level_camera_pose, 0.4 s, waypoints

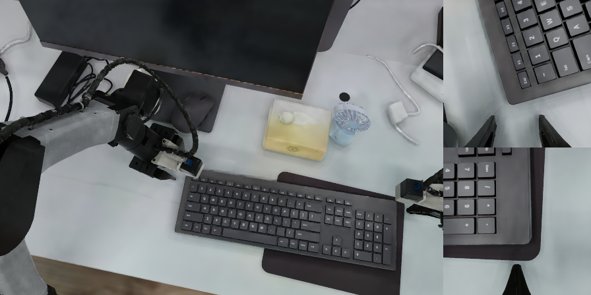R 383 792 202, -46 89 8, 18 0 98, 0. L -94 792 297, 46 89 -8, -45 15 -88, 49. Camera 811, 0 92 39, 100 0 0
R596698300454589508518500598000 L476698324546589492455515412049

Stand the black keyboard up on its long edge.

R592698301454589508518500598000 L480698324546589492456515412050
